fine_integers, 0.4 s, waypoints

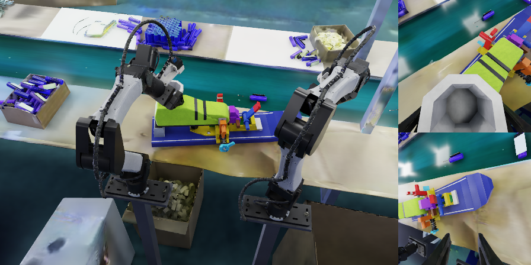R 281 -268 189, 40 43 -81, -2 -88 -48, 38. L 257 162 189, 57 -32 -75, -54 -84 -5, 89. Camera -579 -89 970, 66 12 -74, 19 -98 0
28093,-26822,18894,-25973,1607,-5407,3821,25679,16171,18884,26887,-8180,10261,8868

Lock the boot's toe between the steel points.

28109,-26825,18882,-25969,1607,-5401,3846,23717,17869,22638,26958,-7101,9978,8856
